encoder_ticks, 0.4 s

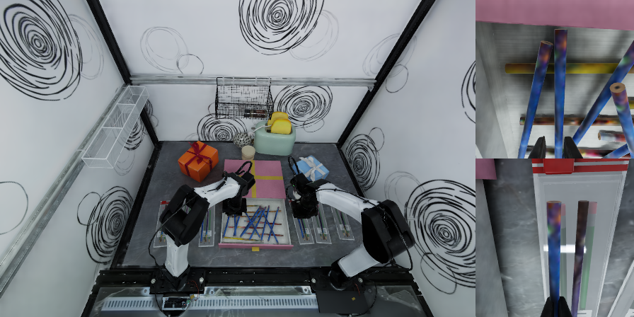R joints 24 92 55 -53 -1 21, 244 -202 45, 1 0 -100, 3 -100 0, 6. L joints -41 109 75 -59 1 -40, 253 93 45, -5 1 -100, 1 -100 -1, 15. Camera -117 97 884, 64 -2 -77, -1 -100 2
2320,3097,2677,1447,2041,2286,6,1578,3289,2899,1373,2064,1591,15

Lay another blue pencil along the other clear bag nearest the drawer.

2320,3125,2655,1483,2037,2278,0,1578,3299,2883,1398,2073,1588,16
